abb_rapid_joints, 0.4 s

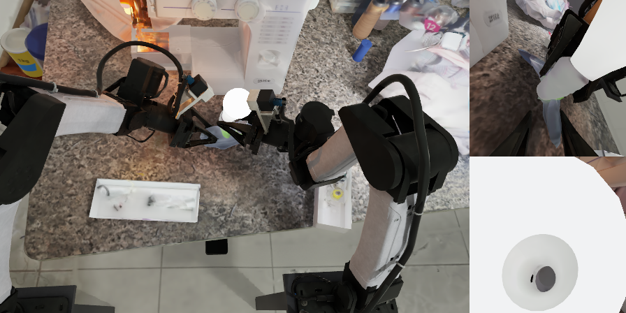R joints 13 122 36 80 -54 -4, 367 -81 97, 37 93 -5, 93 -37 0, 33. L joints -29 129 74 6 58 14, 358 -51 42, -10 -91 -41, -88 -11 45, 38. Camera -1 -6 697, 41 -13 -90, -6 -99 12
T_ROB_R: MoveAbsJ [13.3,122.1,36.3,80.2,-54.5,-4.3], vmax, fine, tool0;
T_ROB_R: g_MoveTo 33.1;
T_ROB_L: MoveAbsJ [-28.9,129.1,74.4,6.1,57.7,13.6], vmax, fine, tool0;
T_ROB_L: g_MoveTo 37.9;

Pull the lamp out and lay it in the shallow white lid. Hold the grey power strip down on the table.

T_ROB_R: MoveAbsJ [13.4,122.1,36.0,80.7,-52.7,-2.7], vmax, fine, tool0;
T_ROB_R: g_MoveTo 0.0;
T_ROB_L: MoveAbsJ [-29.1,129.2,74.3,6.4,56.7,12.3], vmax, fine, tool0;
T_ROB_L: g_MoveTo 0.0;
